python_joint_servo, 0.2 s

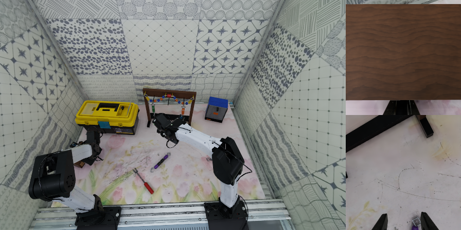R joints 43 109 90 -51 25 72, 365 -58 144, 51 -10 -85, -49 -85 -20, 39. L joints 9 93 42 -18 -31 -55, 296 438 29, 20 54 -82, 94 -35 1, 13. Camera -97 -28 876, 64 -4 -77, -4 -100 2
right.servo_j([0.748, 1.896, 1.568, -0.896, 0.443, 1.256])
right.gripper.move(0.039)
left.servo_j([0.164, 1.630, 0.731, -0.308, -0.542, -0.962])
left.gripper.move(0.013)

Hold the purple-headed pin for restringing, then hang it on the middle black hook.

right.servo_j([0.714, 1.972, 1.620, -1.031, 0.221, 1.327])
left.servo_j([0.164, 1.631, 0.732, -0.311, -0.542, -0.962])
left.gripper.move(0.005)
